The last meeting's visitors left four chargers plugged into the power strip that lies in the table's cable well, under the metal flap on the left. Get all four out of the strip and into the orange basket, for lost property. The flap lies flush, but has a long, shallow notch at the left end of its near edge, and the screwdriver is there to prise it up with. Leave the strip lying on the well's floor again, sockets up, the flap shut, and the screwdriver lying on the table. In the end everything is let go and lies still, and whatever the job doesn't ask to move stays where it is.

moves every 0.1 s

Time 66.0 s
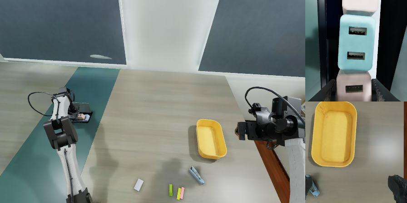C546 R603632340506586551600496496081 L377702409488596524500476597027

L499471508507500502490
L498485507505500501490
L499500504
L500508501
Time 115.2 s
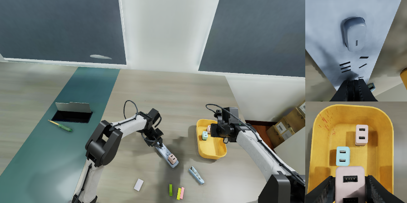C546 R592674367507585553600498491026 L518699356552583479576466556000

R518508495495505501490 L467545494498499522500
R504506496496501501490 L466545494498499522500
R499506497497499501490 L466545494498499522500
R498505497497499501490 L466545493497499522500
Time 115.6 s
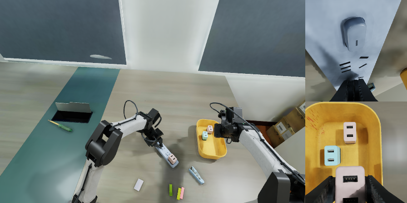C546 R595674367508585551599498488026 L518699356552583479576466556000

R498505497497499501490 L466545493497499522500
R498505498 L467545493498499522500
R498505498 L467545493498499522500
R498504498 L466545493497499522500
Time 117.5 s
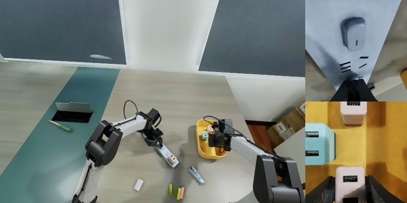C546 R594698365506588547600499490026 L518699356552583479576466556000

R503502506504500499490 L466545494498499522500
R503501504503500499490 L466545493497499522500
R502502500502500499514 L466545493498499522500
R502503499501500500514 L467545493498499522500
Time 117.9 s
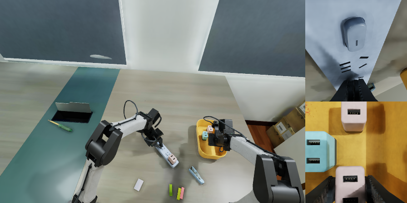C546 R594698367506587549600499490033 L518699356552583479576466556000

R502503498500500500512 L467545493498499522500
R502501499 L466545493497499522500
L466545494498499522500
L466545493498499522500
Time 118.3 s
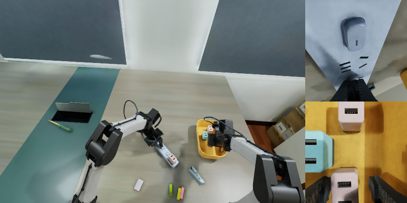C546 R595698367506587550600499490039 L518699356552583479576466556000

R500478499 L466545493497499522500
R500455499 L466545494497499522500
R497433498501499500500 L467545493498499522500
R493419497503497500500 L467545493498499522500
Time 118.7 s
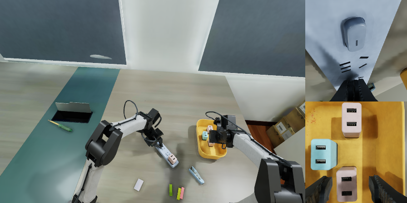C546 R595687368506586551600499490039 L518699356552583479576466556000

R482438485502493500500 L466545494498499522500
R472465473499490501500 L466545493497499522500
R463490465496487501500 L466545493497499522500
R459500464497485501500 L466545493498499522500
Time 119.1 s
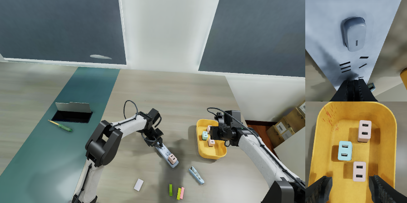C546 R588674363501584555600499500039 L518699356552583479576466556000

R459503466499485501500 L466545494498499522500
R461501469501485501500 L466545493497499522500
R461498472503485501500 L466545493497499522500
R461496475504485501500 L466545494498499522500
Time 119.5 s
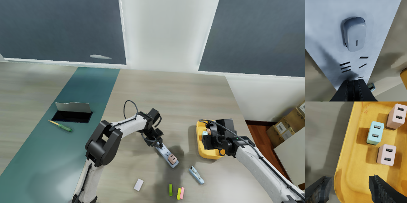C546 R576676353492584553599500516039 L518699356552583479576466556000

R461496476504486502505 L466545494498499522500
R462495477505486502505 L467545493498499522500
R462495477505486502500 L467545493497499522500
R462495477505487502500 L466545493497499522500
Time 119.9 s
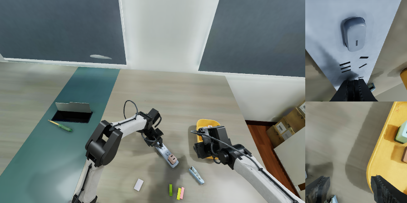C546 R563677344482582553595500533043 L518699356552583479576466556000

R462495478505487502500 L466545493498499522500
R464495478505488502500 L466545493498499522500
R464496478505489503500 L466545493498499522500
R465495479506489503500 L466545493497499522500
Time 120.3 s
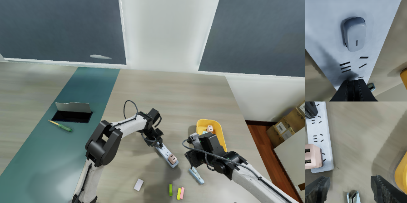C546 R551678336471581552587500549043 L518699356552583479576466556000

R466496481506490503500 L466545493497499522500
R469496483506492502500 L467545493498499522500
R480495491505496502500 L466545493498499522500
R483499498504498502500 L466545494498499522500
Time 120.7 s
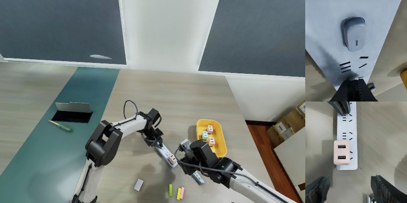C546 R541679330464579550580499559043 L518699356552583479576466556000

R485502502504499503500 L466545494498499522500
R484506503503499502500 L466545493497499522500
R485508504 L467545493498499522500
R489506507 L467545494498499522500
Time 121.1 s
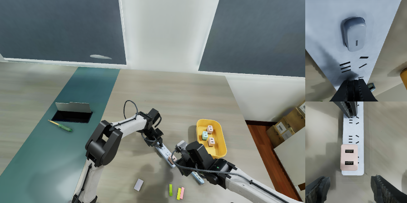C546 R537682330462578550579499562043 L518699356552583479576466556000

R492504509502502502500 L466545494498499522500
R493503508502502502500 L466545493498499522500
R494503507502502502500 L467545493498499522500
R494504507 L466545493497499522500
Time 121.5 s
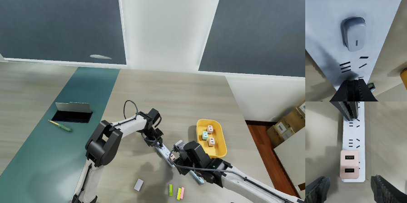C546 R536684332462578550579499562043 L518699356552583479576466556000

R494504506 L466545494498499522500
R495502505 L466545494498499522500
R497499504 L467545493498499522500
R498498503 L467545493498499522500
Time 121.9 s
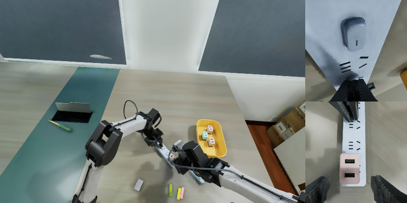C546 R535685333462577551579499561043 L518699356552583479576466556000

R498498502 L466545493497499522500
R499498501 L466545493498499522500
L467545494498499522500
L466545493497499522500
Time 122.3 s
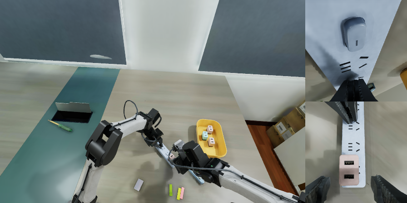C546 R535685333462577551580499561043 L518699356552583479576466556000

L466545493498499522500
L467545493498499522500
L466545493497499522500
L466545493498499522500
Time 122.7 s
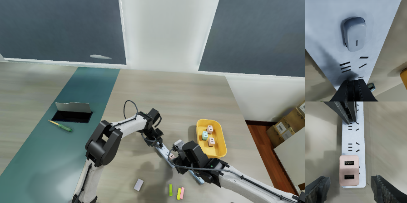C546 R535685333462577552580499560043 L518699356552583479576466556000

L466545493498499522500
R498507503 L466545493497499522500
R496515505 L466545494498499522500
R494522506 L467545493498499522500
R494524507 L466545493498499522500
